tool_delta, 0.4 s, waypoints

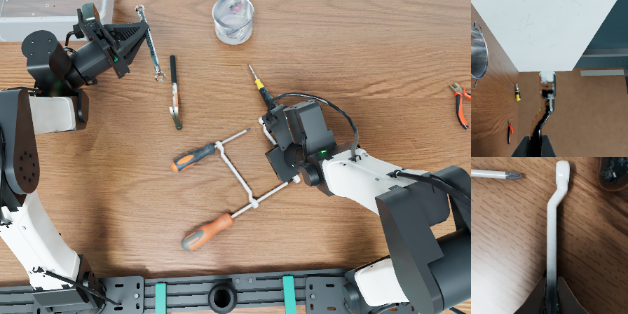R 83 825 311, -27 87 42, 84 0 54, 8. L -184 658 494, 79 0 61, -1 -100 1, 8. Camera 841, -1 94 34, 100 2 0

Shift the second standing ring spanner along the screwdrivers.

R499487499500500501492 L500501500499500501492
